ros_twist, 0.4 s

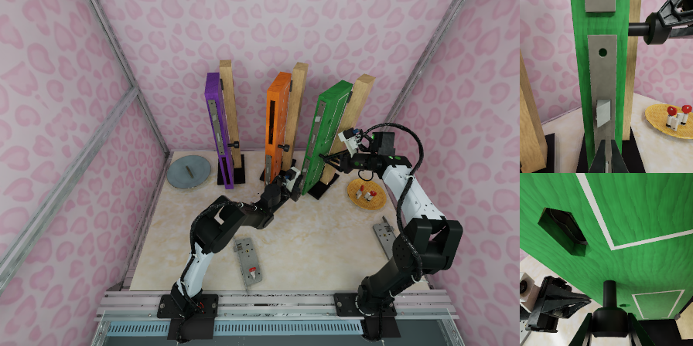R 441 -209 278, 52 73 -44, 68 -67 -31, 30. L 427 -111 183, 70 -71 7, -71 -70 0, 4. Camera -111 59 883, 63 0 -78, -1 -100 0

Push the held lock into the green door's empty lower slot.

right_twist: {linear: {x: 0.000, y: 0.000, z: 0.000}, angular: {x: 0.00, y: 0.00, z: 0.00}}
right_gripper: {position: 0.000}
left_twist: {linear: {x: 0.016, y: -0.016, z: 0.000}, angular: {x: 0.00, y: 0.00, z: -0.01}}
left_gripper: {position: 0.005}
